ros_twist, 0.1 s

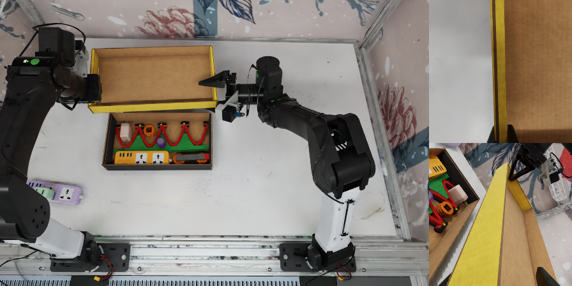R 416 8 160, 5 99 -12, 48 9 87, 68. L 400 306 184, 40 3 -91, 7 -100 0, 9. Camera -12 -4 847, 38 -2 -92, 0 -100 2

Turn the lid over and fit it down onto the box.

right_twist: {linear: {x: -0.089, y: -0.056, z: -0.005}, angular: {x: 0.11, y: -0.58, z: 0.19}}
right_gripper: {position: 0.067}
left_twist: {linear: {x: -0.124, y: 0.000, z: -0.003}, angular: {x: -0.04, y: 0.02, z: 0.01}}
left_gripper: {position: 0.000}
